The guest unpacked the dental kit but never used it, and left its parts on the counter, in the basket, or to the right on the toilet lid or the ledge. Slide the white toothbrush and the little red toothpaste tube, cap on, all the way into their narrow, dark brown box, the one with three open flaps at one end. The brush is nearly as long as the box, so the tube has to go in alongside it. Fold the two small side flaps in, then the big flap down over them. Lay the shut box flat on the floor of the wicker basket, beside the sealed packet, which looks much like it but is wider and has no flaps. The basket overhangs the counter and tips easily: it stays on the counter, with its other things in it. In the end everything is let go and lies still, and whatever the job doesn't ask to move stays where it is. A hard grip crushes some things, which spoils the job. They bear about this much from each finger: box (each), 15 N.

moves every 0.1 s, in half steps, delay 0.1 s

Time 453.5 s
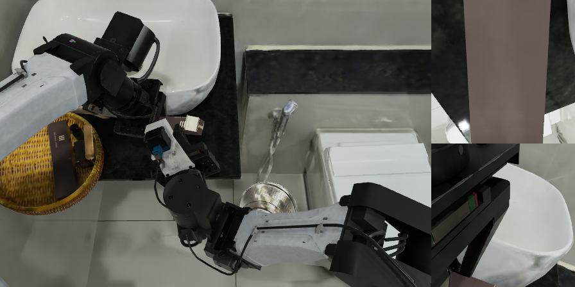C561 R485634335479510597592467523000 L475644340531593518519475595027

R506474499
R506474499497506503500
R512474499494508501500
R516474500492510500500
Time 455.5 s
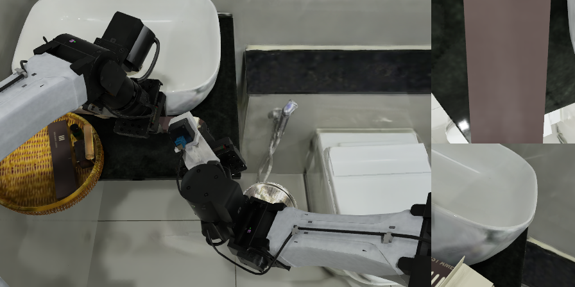C561 R497632334486519597589460521000 L475644340531593518519475595027

R496520507
R492522508
R489520507
R491510506
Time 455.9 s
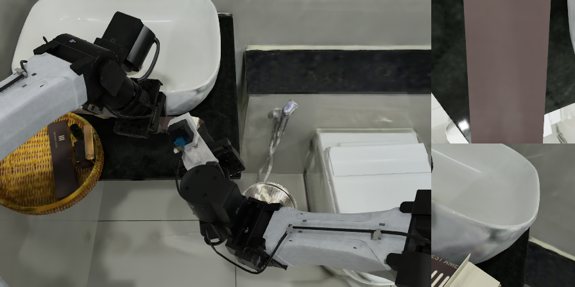C561 R496634335486519597589460521000 L475644340531593518519475595027

R493502506
R495498505
R495498505
R495498505
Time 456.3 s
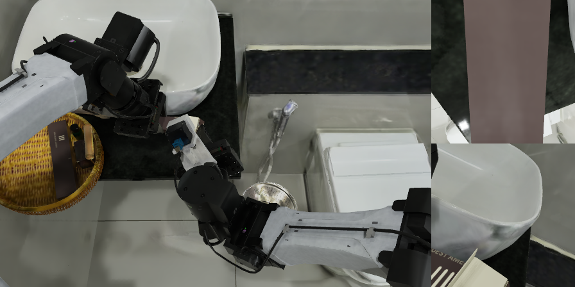C561 R496635335486519597589460521000 L475644340531593518519476595027

R495500505
R497500503
hold
hold
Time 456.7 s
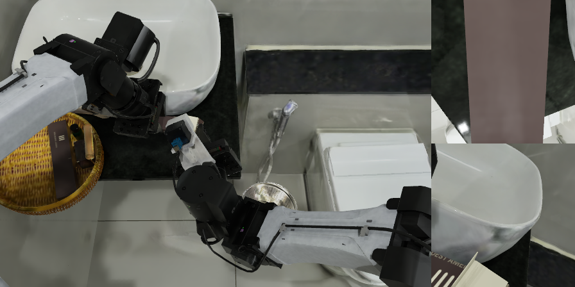C561 R495635336486518597590460520000 L475644340531593518519475595027

hold
hold
hold
hold
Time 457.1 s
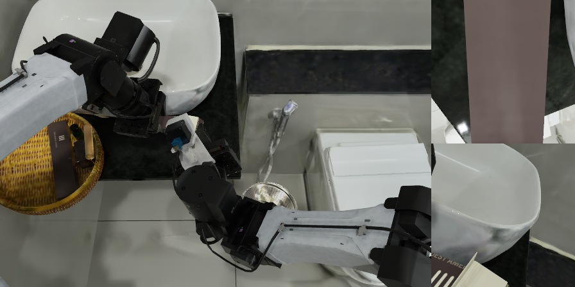C561 R495635336487518598590461519000 L475644340531593518519475595027

R508494492 L501500496
R516490483 L501500498
R509486463504496499500
R502484444506494500500
R480486439509492504500
R466488447510492508500 L497500503
R459498475509496510500 L497498505
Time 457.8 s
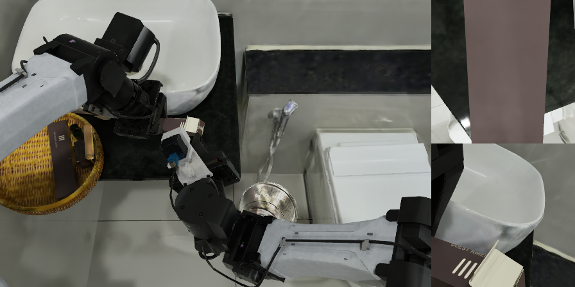C561 R493633329483515598590461521000 L475644339532593516520476595027

R455516501507500511500 L497498505
R462516522504502509500 L497498505
R472506528505500511500 L497498505
R488492528504500509500 L497498505
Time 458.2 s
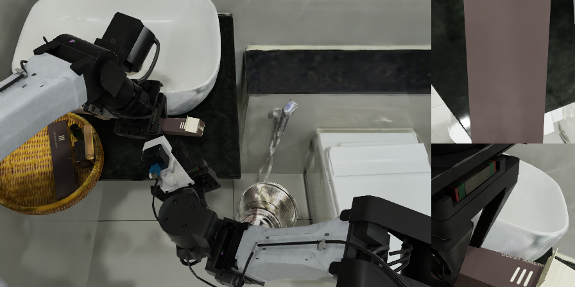C561 R485636328481511598591465522000 L476644339532593516520477595027

R500488531503498505500 L497498505
R505490530 L497498505
R505494530 L499498502
R501496518
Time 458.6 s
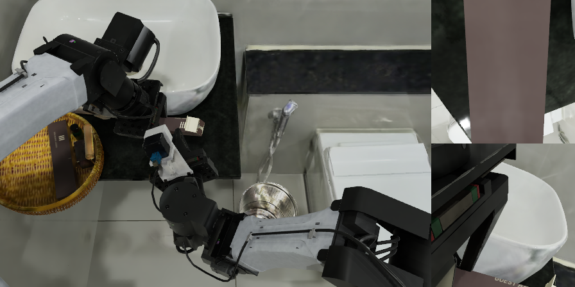C561 R485634333483508598593468519000 L475644339532593517520476595027

R499498511
hold
R502502500499496494500
R506500500499498494500
